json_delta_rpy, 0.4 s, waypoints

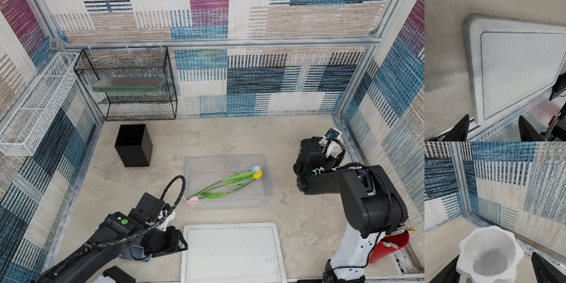R 432 -400 155, 60 -79 -12, -80 -61 2, 77. L 116 147 78, -2 -53 -85, 1 -85 53, 53. Camera -117 30 872, 63 0 -77, -2 -100 -2

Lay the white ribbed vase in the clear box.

{"right": {"position": {"x": 15.3, "y": -4.0, "z": -3.4}, "rotation": {"roll": 0.1, "pitch": 0.3, "yaw": 2.7}, "grip": 0.59}, "left": {"position": {"x": -0.1, "y": 0.1, "z": -0.2}}}
